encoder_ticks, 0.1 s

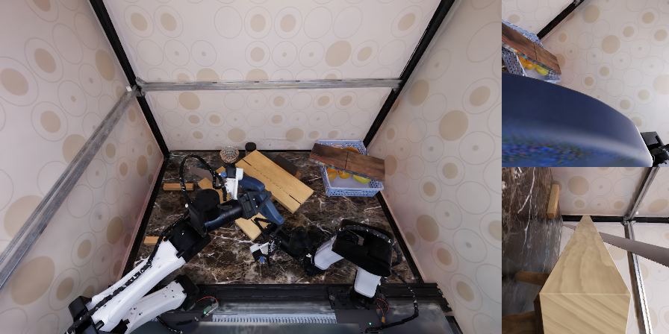R joints 59 105 24 81 9 -91, 235 49 139, 63 78 0, -1 1 100, 19. L joints -44 53 50 -1 18 -51, 211 34 369, 48 -88 -6, -51 -33 79, 28. Camera -121 74 891, 65 0 -76, -1 -100 -1
2724,3243,2320,2974,2148,1015,19,1543,2648,2622,2031,2251,1463,28

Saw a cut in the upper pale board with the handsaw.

2724,3243,2320,2974,2148,1015,0,1553,2643,2613,2048,2244,1458,0
